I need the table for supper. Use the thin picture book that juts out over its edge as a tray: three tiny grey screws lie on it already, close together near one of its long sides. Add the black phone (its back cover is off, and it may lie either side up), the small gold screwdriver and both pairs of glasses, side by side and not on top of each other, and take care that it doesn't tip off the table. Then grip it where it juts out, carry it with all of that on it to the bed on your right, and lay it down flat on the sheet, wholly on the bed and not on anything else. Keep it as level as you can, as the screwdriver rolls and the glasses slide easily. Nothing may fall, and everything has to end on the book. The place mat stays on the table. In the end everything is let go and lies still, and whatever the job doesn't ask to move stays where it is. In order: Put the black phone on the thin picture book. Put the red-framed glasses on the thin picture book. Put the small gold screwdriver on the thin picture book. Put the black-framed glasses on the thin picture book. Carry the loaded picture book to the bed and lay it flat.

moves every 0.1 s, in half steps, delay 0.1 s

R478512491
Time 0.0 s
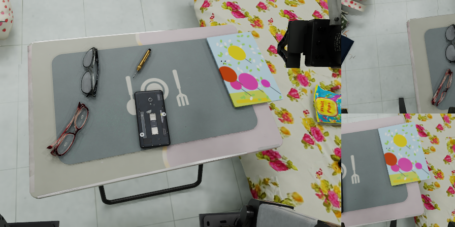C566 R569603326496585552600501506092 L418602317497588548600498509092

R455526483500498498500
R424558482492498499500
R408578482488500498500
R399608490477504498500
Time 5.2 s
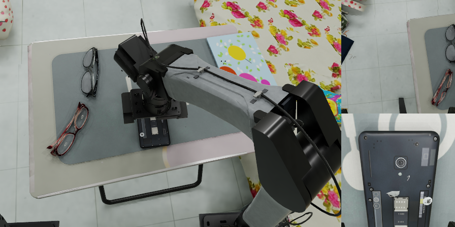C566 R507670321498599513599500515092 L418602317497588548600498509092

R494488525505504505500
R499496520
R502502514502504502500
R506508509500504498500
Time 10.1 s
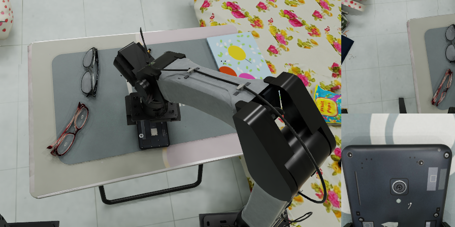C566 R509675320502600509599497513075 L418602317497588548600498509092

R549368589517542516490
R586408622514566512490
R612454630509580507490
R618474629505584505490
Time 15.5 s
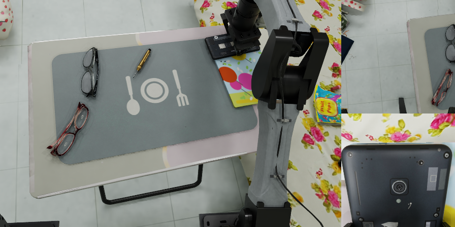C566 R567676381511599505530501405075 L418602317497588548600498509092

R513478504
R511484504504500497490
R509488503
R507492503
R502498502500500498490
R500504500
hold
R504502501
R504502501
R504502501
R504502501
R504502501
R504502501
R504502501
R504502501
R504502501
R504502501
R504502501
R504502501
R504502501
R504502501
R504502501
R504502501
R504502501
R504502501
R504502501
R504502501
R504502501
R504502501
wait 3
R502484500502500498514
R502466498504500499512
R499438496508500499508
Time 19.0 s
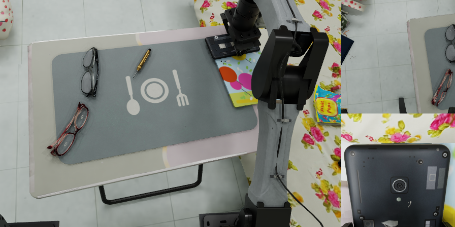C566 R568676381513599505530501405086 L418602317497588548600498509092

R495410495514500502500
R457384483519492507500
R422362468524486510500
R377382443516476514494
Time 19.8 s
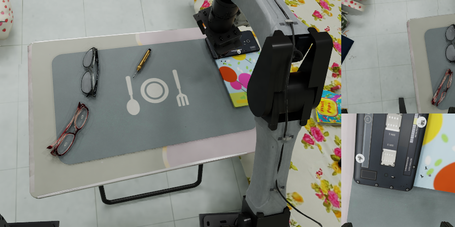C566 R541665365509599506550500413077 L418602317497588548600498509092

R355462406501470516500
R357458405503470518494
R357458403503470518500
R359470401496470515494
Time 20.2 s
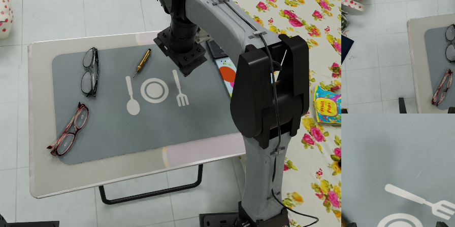C566 R518665350506600504566499425070 L418602317497588548600498509092

R361480401492472511500
R359478401494472511495
R356474408494472513500
R352478410494472515500
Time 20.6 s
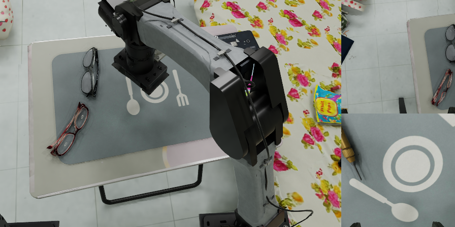C566 R494663334503600504579500439063 L418602317497588548600498509092

R357486405492472511500
R367492404489472510500
R372490407489474510500
R390490420491478509500
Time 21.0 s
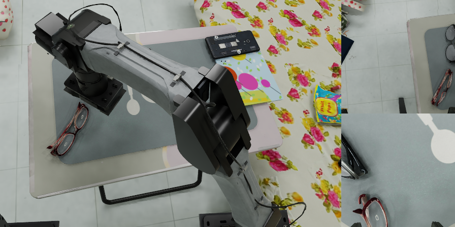C566 R472664320501600502589500455063 L418602317497588548600498509092

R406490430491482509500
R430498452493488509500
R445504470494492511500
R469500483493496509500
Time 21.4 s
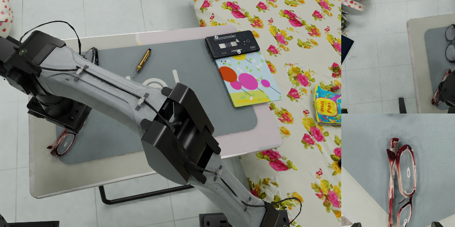C566 R459666311500600501593501464063 L418602317497588548600498509092

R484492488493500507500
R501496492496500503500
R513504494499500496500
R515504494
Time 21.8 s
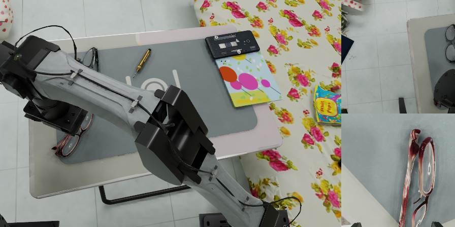C566 R459668311501600501593499464063 L418602317497588548600498509092

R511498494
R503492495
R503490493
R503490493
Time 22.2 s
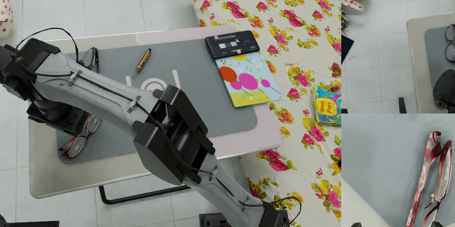C566 R460669311503600501593498464063 L418602317497588548600498509092

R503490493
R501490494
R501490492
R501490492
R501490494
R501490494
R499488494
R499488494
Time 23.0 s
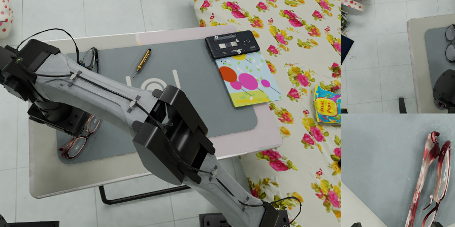C566 R460670311504600501593497464063 L418602317497588548600498509092

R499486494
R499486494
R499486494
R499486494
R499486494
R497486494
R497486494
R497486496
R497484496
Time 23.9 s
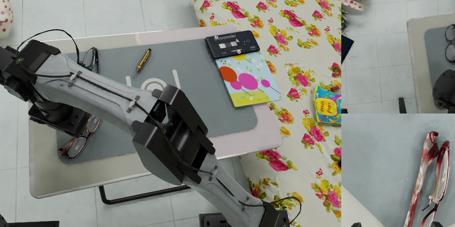C566 R461670311504600501593496464063 L418602317497588548600498509092

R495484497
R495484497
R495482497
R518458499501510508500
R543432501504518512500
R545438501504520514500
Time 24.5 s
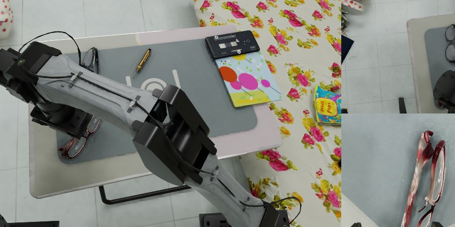C566 R464670309506600500592495462063 L418602317497588548600498509092

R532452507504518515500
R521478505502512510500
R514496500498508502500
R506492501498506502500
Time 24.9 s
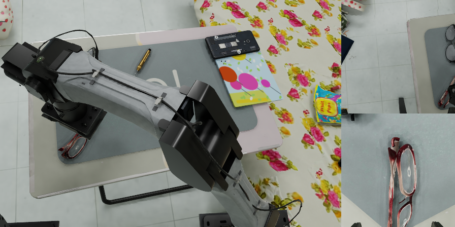C566 R468666309502600502590499456063 L418602317497588548600498509092

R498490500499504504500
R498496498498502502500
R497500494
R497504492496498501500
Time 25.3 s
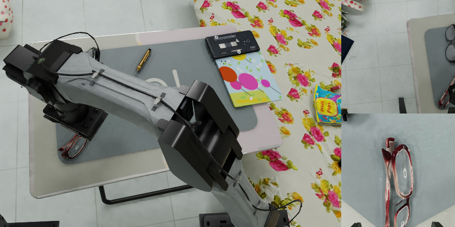C566 R468666310502600502589499455063 L418602317497588548600498509092

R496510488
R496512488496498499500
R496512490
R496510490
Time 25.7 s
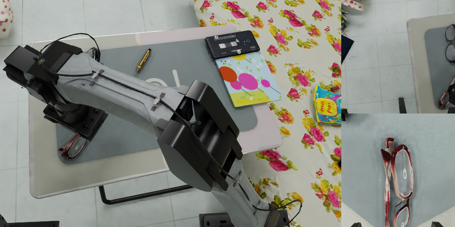C566 R468666309502600502589499455063 L418602317497588548600498509092

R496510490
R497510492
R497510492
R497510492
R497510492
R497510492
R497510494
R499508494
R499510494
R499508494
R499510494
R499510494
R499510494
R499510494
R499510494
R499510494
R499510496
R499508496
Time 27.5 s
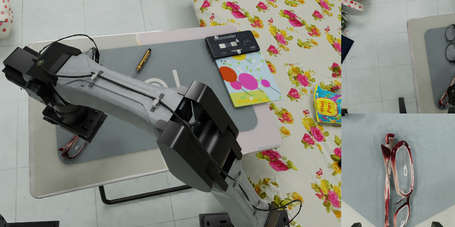C566 R468667308502600501590499456063 L418602317497588548600498509092

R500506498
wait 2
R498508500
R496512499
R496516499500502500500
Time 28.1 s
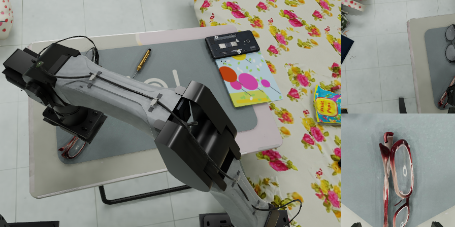C566 R468668308502600500590498456063 L418602317497588548600498509092

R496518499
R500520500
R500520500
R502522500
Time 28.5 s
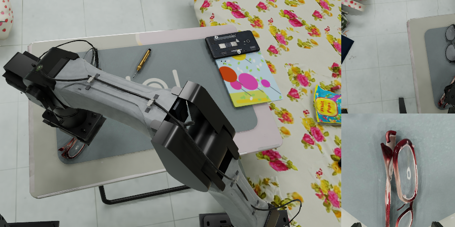C566 R467670308502600501589499455063 L418602317497588548600498509092

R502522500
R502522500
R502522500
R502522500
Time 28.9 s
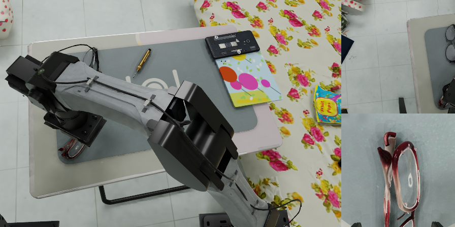C566 R467673308502600501589499455063 L418602317497588548600498509092

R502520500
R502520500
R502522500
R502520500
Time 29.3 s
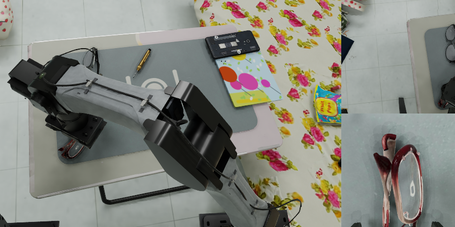C566 R467676308501600501589499455063 L418602317497588548600498509092

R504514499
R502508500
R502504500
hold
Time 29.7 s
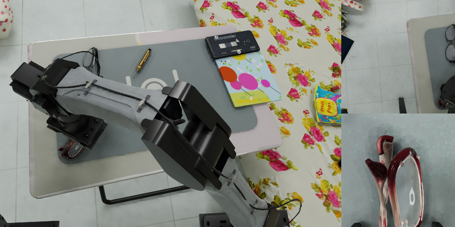C566 R467678308502600501589498455063 L418602317497588548600498509092

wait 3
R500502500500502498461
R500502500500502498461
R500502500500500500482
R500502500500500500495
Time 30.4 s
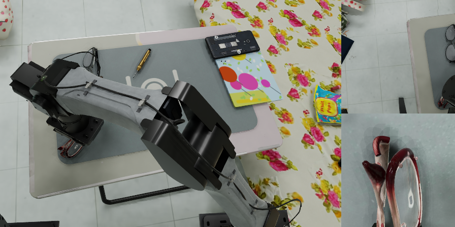C566 R467678308502600501589499455030 L418602317497588548600498509092

R502502500500500498495
R502502500500500498495
R493474505503500504505
R483448511506500511500
R483418511506500511490
R485390508506500511490
R533390529504506510490
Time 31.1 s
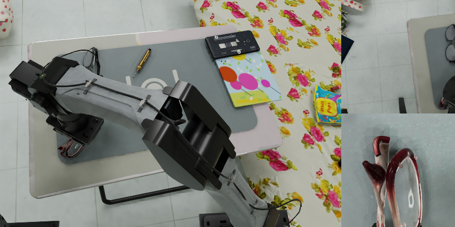C566 R468674308504600500589497455030 L418602317497588548600498509092

R581404548500512510490
R618422566500520512490
R635440582501526516490
R638456579504524514490
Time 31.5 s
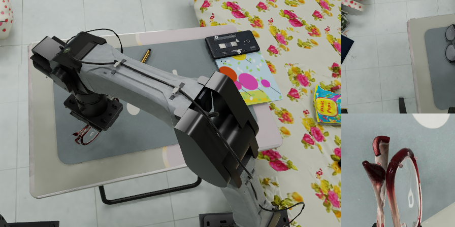C566 R484666316502600497583497444030 L418602317497588548600498509092

R635462574504522514490
R639464573506522509490
R642462577507522509490
R645462574507520507490
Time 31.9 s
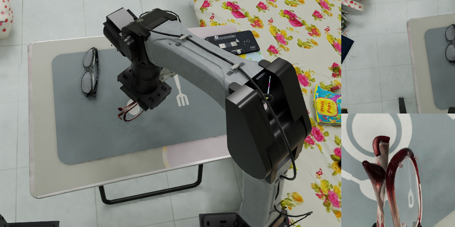C566 R508665328499600495571497429030 L418602317497588548600498509092

R647464570507520507490
R644466578507518507490
R641470587509518505490
R640468591511518504490
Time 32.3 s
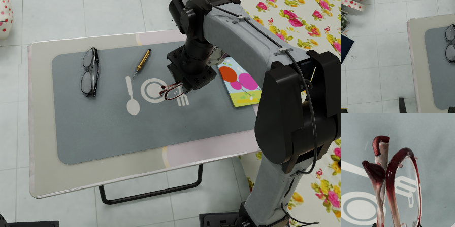C566 R533664340496600496557499418030 L418602317497588548600498509092

R642472593509518505490
R647482582505520503490
R649484582505520503490
R635492574506516501490
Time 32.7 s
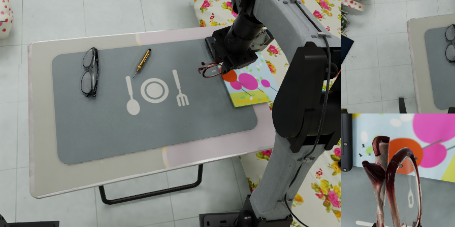C566 R557663354494600498543500410030 L418602317497588548600498509092

R622502568508514501490
R575536537502506502490
R538564512
R511564502
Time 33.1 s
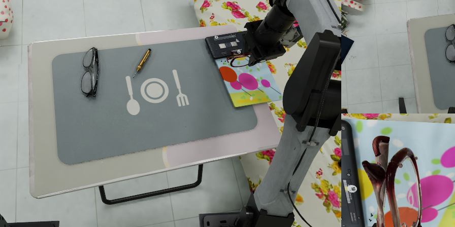C566 R572669362494600500535502406030 L418602317497588548600498509092

R503554491496494501490
R505528493
R504508499
R504498501499498496490
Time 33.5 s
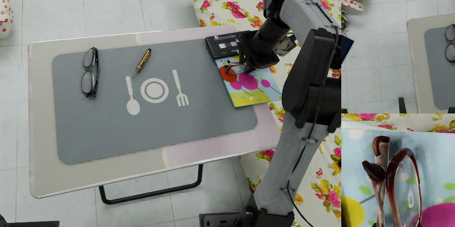C566 R572676360493600498535500407030 L418602317497588548600498509092

R502498502500498490490
R505498503500498490490
R507498503501500492490
R508496501501500494490
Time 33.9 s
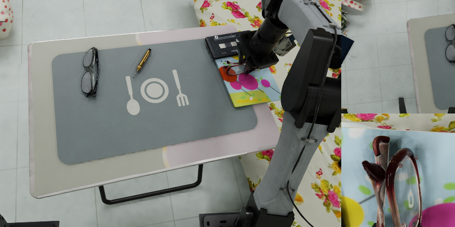C566 R572676360495600497536499407030 L418602317497588548600498509092

R508496501
R508496501
R509496503
R509496503
R509496503
R509496503
R509496503
R507496503
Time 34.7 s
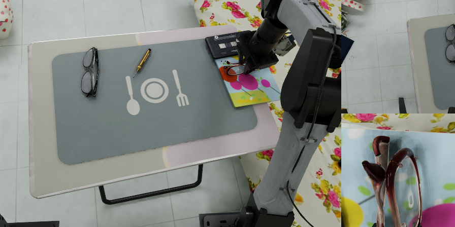C566 R572676360496600497536499407030 L418602317497588548600498509092

R504496501
R502496502
R502496502
R500496502
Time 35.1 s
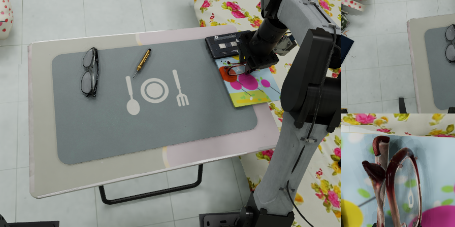C566 R573676360497600497536499407030 L418602317497588548600498509092

R500496502
R500496502
R500496502
R500496502
R500496502
R500496502
R500496502
R500496502
R500496502
R500496502
R504470512508500499514
R509444521514500498511
R509414519514500498507
R507388519514500498500
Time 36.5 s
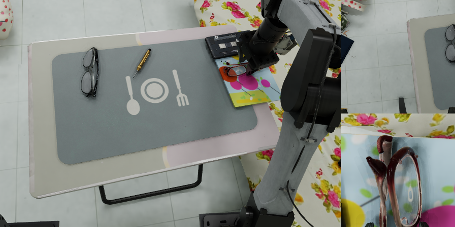C566 R573674361498600498536499407041 L418602317497588548600498509092

R460380516516482497500
R416382517519466495500
R366426521517452493500
R340470525515444494500
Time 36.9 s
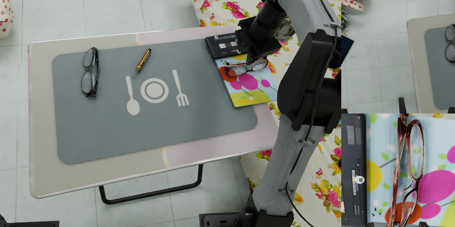C566 R565663362499600500544500410041 L418602317497588548600498509092

R338490514511444492500
R345494506509446491500
R348498510509448491500
R347506508509448491500
